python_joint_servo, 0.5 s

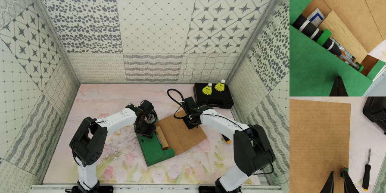R joints 22 96 64 -40 24 -6, 356 -234 91, 40 -27 -88, 33 -85 41, 16. L joints -38 107 77 -49 21 -15, 266 20 80, -10 -40 -91, -40 -82 41, 0. Camera -109 49 882, 64 1 -77, 0 -100 0
right.servo_j([0.392, 1.669, 1.117, -0.702, 0.411, -0.107])
right.gripper.move(0.016)
left.servo_j([-0.663, 1.870, 1.348, -0.848, 0.370, -0.263])
left.gripper.move(0.000)

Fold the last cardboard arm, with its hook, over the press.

right.servo_j([0.406, 1.567, 1.173, -0.905, 0.332, -0.101])
right.gripper.move(0.017)
left.servo_j([-0.664, 1.863, 1.365, -0.871, 0.404, -0.243])
